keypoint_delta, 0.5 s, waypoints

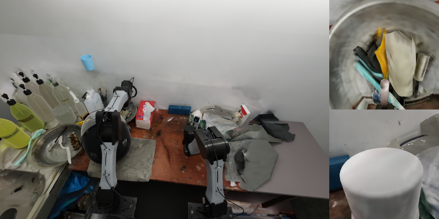R 227 768 587, 42 18 89, 90 1 -43, 48. L -266 735 682, -34 88 33, 90 41 -17, 7. Camera 837, 2 73 68, 100 -3 0

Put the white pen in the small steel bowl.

R498505502544494480467493515 L485528504490498498503503496
